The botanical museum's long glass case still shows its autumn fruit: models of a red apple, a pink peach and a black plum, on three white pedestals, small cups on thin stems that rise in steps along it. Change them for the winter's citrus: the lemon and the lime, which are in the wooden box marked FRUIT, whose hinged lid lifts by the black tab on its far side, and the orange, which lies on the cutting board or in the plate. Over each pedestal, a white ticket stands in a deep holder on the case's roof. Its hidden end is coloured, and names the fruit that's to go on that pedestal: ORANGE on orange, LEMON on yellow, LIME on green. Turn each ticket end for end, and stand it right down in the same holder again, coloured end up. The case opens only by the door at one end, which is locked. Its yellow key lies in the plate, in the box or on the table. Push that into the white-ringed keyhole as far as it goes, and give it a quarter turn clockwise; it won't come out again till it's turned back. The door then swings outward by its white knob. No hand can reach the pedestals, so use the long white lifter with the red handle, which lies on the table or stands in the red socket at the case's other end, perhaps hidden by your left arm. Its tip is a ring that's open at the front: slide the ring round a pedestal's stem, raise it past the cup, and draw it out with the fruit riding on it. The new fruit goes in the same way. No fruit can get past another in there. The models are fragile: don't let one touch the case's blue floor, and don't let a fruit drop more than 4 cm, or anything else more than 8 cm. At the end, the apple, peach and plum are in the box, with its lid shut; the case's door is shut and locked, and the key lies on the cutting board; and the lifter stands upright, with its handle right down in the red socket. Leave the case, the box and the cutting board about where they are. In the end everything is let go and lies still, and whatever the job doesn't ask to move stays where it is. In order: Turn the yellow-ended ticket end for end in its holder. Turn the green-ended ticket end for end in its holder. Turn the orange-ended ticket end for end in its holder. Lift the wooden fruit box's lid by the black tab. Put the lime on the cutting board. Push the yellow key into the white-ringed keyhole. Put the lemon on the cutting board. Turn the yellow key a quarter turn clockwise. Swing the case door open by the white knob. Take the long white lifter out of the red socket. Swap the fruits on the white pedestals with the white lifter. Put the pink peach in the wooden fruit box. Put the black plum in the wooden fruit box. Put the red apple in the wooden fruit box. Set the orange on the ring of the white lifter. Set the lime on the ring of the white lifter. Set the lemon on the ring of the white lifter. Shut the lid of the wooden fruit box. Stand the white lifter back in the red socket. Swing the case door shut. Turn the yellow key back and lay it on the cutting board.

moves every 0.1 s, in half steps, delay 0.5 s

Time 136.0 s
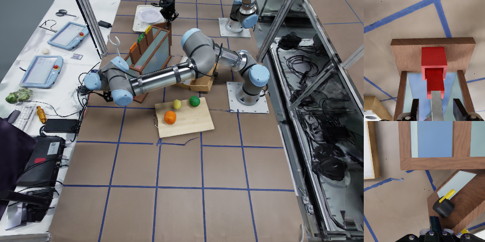C561 R479705548500600501407499537000 L424726428525578558408501539037

R397502543 L500478500
R413502528 L500464500
R442486518 L500440500
R466468513 L500424498
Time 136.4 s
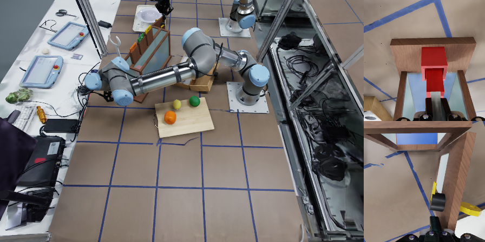C561 R469704563500600501407499537000 L424726428524578558408500539014

R488428512 L496420500
R504394512 L494422504
R522382511486508508500 L504430494
R536376509477518519500 L516442486
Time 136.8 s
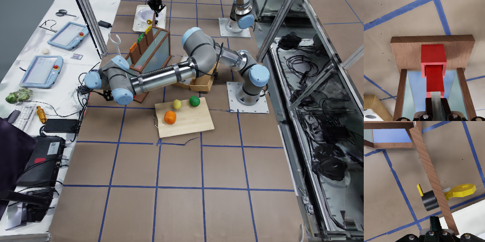C561 R456704569500600501407499537000 L424724428524578558408500539014

R554402505457536533540 L535418461500504500490
R566434502443550546540 L552388437500506502490
R574452500433560552540 L576362438498496498490
R580460498428564558540 L597350449496484494490
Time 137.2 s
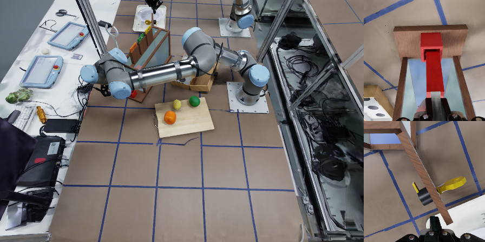C561 R453698570500600501407500537000 L424714428524578557408500539014

R582464494426560560540 L616372493490460486490
R582466490424554562526 L629396532485440478490
R580470484424542564514 L644426578479416471490
R579474480426532566514 L655448614475398465490
